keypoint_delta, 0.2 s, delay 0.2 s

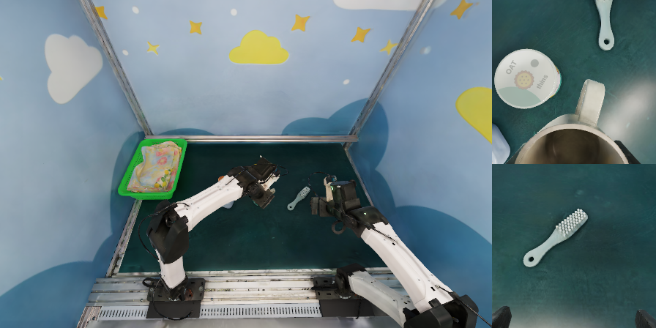R 321 710 390, -2 77 63, 100 0 3, 93. L 78 705 416, 33 89 30, 68 -1 -74, 60. Camera 877, 1 77 64, 100 -1 0

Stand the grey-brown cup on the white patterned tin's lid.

R500500500495500500504500500 L511510552454507541499506470
